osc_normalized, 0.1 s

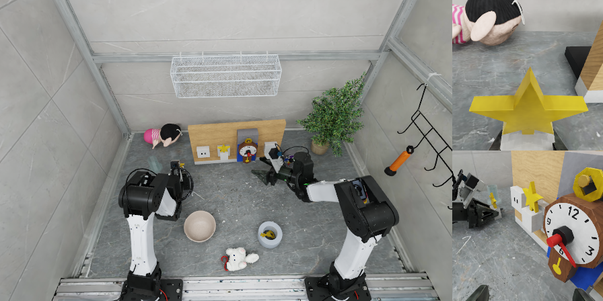R 413 -75 138, 51 84 -21, 85 -52 0, 66. L 469 266 24, 96 4 -28, 4 -100 -1, 34. Camera -132 49 879, 65 0 -76, -1 -100 -1

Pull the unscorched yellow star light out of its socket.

[0.000, 0.000, 0.000, 0.000, 0.000, 0.000, -0.39, 0.001, 0.002, 0.001, 0.000, 0.000, 0.000, 0.52]
